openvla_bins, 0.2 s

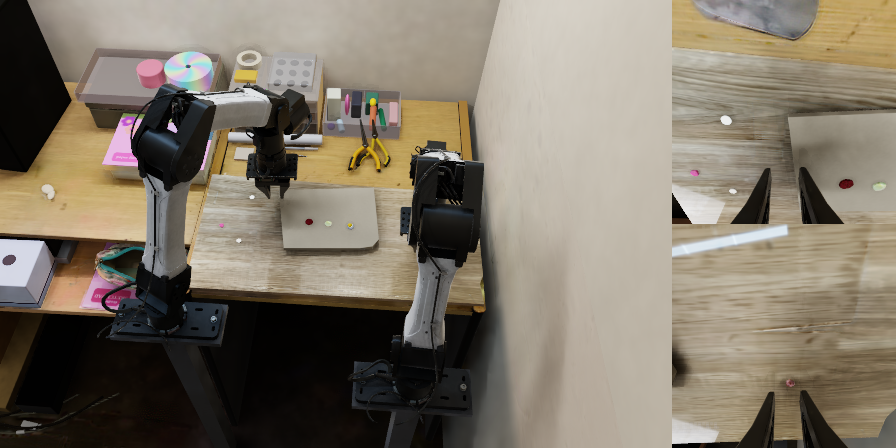R 177 47 1255, 0 61 79, 100 6 -5, 23. L -130 -67 1311, -1 61 79, 100 1 0, 25. Camera 1056, 0 -60 -80

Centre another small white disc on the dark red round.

128 128 128 128 128 128 65 106 125 146 126 129 129 64
